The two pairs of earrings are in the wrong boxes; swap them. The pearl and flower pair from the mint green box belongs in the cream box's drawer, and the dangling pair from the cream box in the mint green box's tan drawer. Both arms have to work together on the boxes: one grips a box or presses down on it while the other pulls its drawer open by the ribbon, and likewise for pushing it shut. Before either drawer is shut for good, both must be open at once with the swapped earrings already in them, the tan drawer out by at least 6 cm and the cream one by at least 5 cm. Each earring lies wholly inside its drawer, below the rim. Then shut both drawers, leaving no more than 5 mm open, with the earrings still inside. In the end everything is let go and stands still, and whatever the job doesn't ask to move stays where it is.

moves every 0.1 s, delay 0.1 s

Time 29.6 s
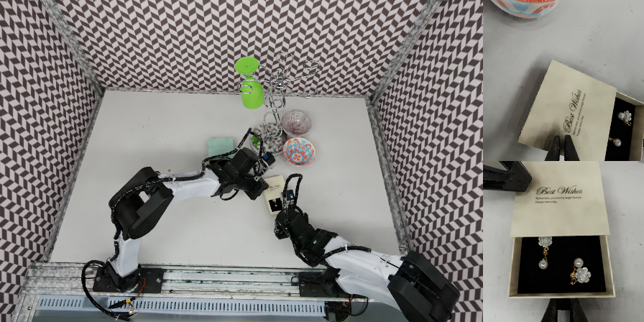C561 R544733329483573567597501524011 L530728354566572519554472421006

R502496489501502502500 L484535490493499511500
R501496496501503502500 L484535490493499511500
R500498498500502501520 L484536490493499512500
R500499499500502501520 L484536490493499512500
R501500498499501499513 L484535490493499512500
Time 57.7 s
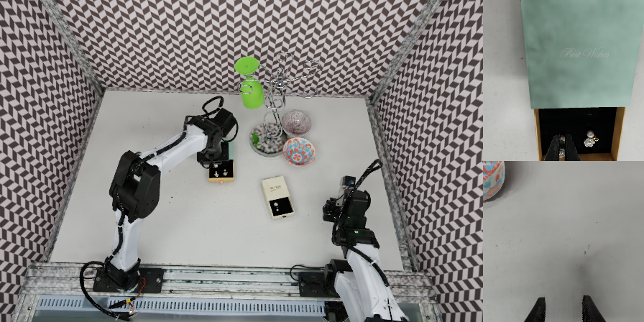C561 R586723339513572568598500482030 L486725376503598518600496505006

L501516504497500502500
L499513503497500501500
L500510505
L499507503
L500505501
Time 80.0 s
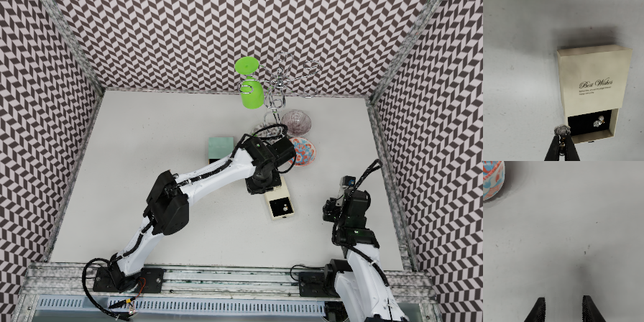C561 R586723339513572568598500482030 L524718346514599504598485516006

L475474528506504495500
L474475532507504495500
L475478532507505495500
L470481533507506495500
L477481528506505495500
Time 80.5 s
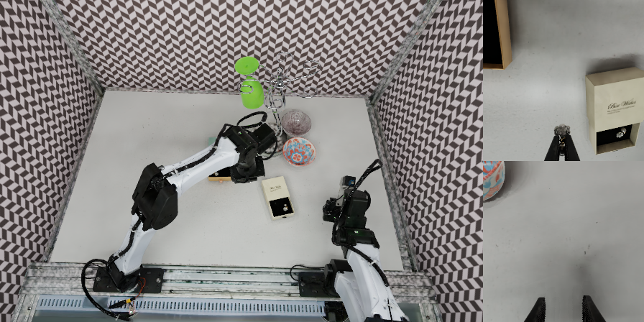C561 R586723339513572568598500482030 L512717355514599504598485511006

L475482531507504495500
L475483532508505495500
L472485532508506496500
L473490533507505496500
L474495534507503496500
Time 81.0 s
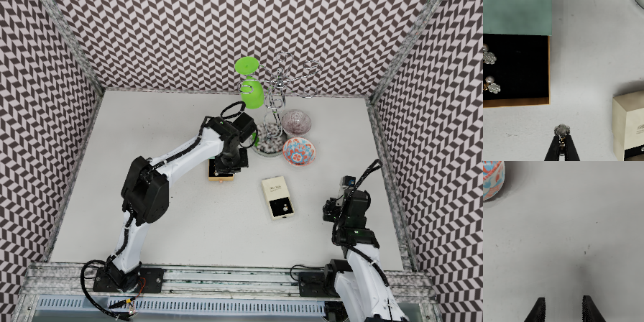C561 R586723339513572568598500482030 L500719365514599505599486507006

L483507525504503498500
L491518517502502499500
L499517513501502500500
L502519510499501500500
L502516510
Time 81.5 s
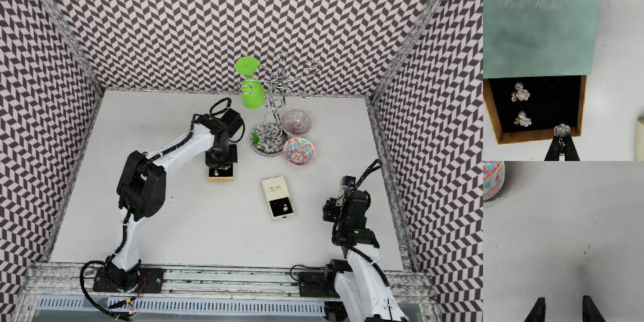C561 R586723339513572568598500482030 L495726369512599504599487505006

L502511510500500500500
L502503511
L501500510
L501496511503499498514
L502493511503499498510
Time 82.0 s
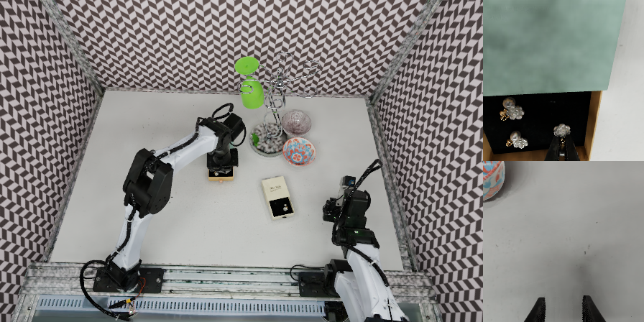C561 R586723339513572568598500482030 L495731369511599501599489505011

L502493511503499498505
L501493511503499498500
L502494510503499498500
L502496507
L501498505
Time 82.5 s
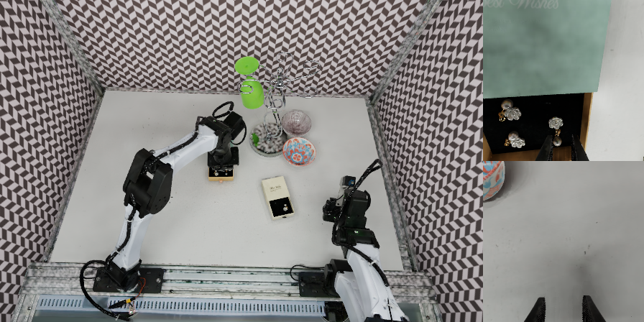C561 R586723339513572568598500482030 L496729370512599503599488504017

L500482505504499497500
L501465504507500495500
L493461502508498497507
L486456500509497498507
L478466493506497502500
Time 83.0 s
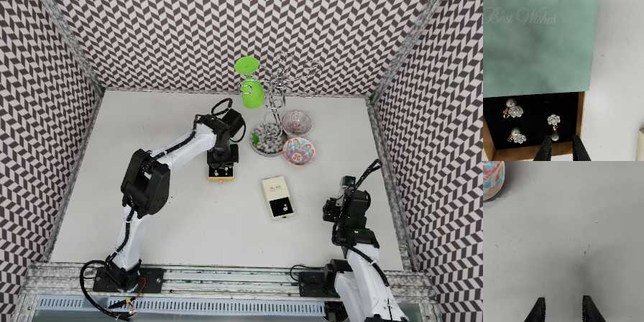C561 R586723339513572568598500482030 L495725372515599506599485505021

L472482488502497506500
L471496484499497509500
L474500484498497509500
L480496487499498506500
L486490492501498504500
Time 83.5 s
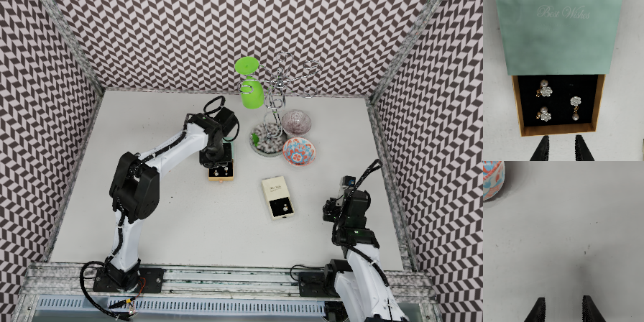C561 R586723339513572568598500482030 L489722369509599507599490507023

L490492494501498503500
L491496494500499503500
L491499494499499503500
L491502493498499504500
L491505493498499504500
L491508493497499504500
L492508493497499504500
L492508493497499504500
L492508493497499504500
L492507493497499504500
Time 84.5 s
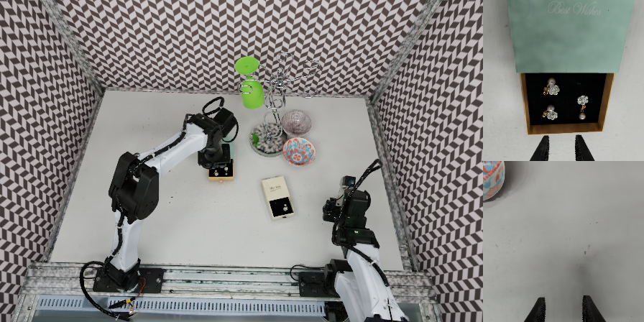C561 R586723339513572568598500482030 L488722369508599507599491507023

L492507493498499504500
L492506494498499504500
L494504495498499503500
L497500498
hold
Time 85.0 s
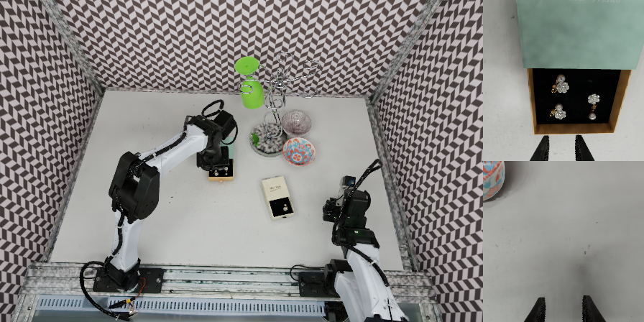C561 R586723339513572568598500482030 L486724367505600505600495507023

hold
hold
hold
L499507506499503501500
L499512511498507502500
L498515515498508502500
